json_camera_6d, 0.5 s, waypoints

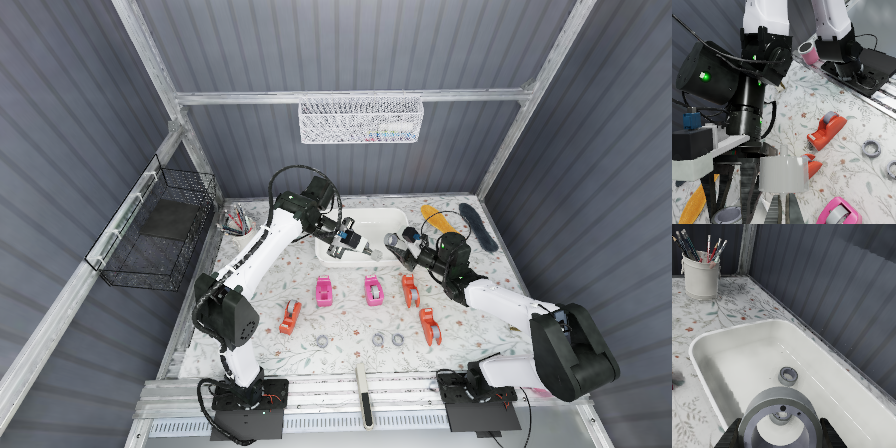R 173 53 827, -73 -37 58, 60 -76 27, 42. L 79 68 680, 87 47 13, -47 88 -7, 4. Camera 886, -1 -63 -77
{"right": {"position": [0.173, 0.053, 0.827], "rotation": [-0.338, -0.544, -0.768, 0.596, -0.755, 0.273], "gripper": 0.042}, "left": {"position": [0.079, 0.068, 0.680], "rotation": [0.152, -0.004, -0.988, -0.465, 0.882, -0.075], "gripper": 0.004}}

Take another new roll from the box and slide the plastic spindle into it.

{"right": {"position": [0.175, 0.065, 0.741], "rotation": [-0.184, -0.255, -0.949, 0.508, -0.851, 0.130], "gripper": 0.039}, "left": {"position": [0.079, 0.068, 0.680], "rotation": [0.152, -0.004, -0.988, -0.465, 0.882, -0.075], "gripper": 0.000}}
